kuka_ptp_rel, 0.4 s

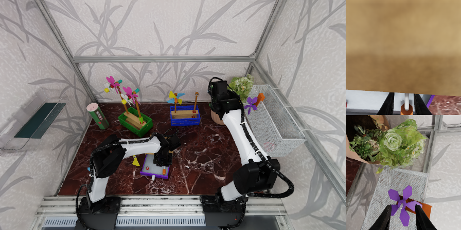R joints 10 87 91 -45 50 -56, 398 -370 363, 61 -68 -41, 25 -32 91, 34. L joints -56 117 81 -55 2 -53, 200 -7 28, -4 0 -100, -5 -100 1, 24. Camera -134 -61 878, 65 0 -76, -1 -100 0

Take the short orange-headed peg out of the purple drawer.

R: PTP_REL {A1 0.33, A2 -0.35, A3 -0.73, A4 0.71, A5 -0.09, A6 -0.41}
R: GRIP(33.9)
L: GRIP(20.7)
